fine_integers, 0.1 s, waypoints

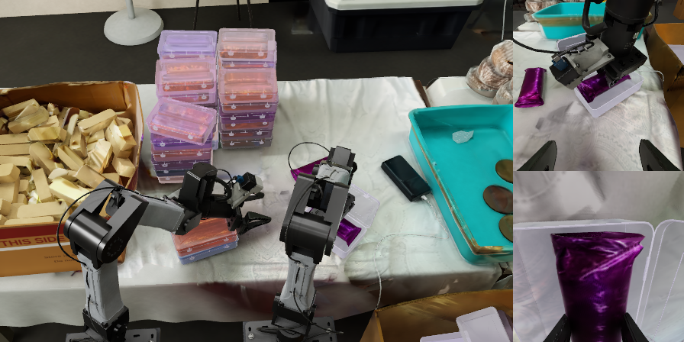R 288 -345 49, 17 -18 -97, 67 -70 25, 43. L 279 -158 130, 13 -93 -34, -99 -14 -1, 71. Camera -433 -86 1138, 63 -5 -77, -7 -100 1
28766,-34494,4946,26954,10795,1387,4301,27885,-15828,13009,15718,-13816,11183,7082

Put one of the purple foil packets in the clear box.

30056,-35789,3520,27069,10685,1323,3956,27940,-15786,13073,15796,-13768,11216,6986
